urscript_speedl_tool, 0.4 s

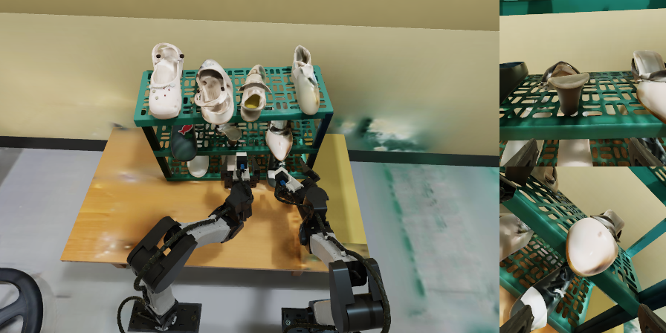R 146 784 505, -26 10 96, 73 -64 26, 93. L -20 761 530, -6 -2 100, 100 5 6, 81. Camera 998, 1 83 55, 100 -2 0

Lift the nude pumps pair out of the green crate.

speedl(in_tool([0.003, 0.004, -0.018, 0.25, -0.02, 0.69]), a=5) # right
rq_move(0) # right
speedl(in_tool([0.003, 0.009, -0.001, 0.05, 0.01, -0.01]), a=5) # left
rq_move(37) # left
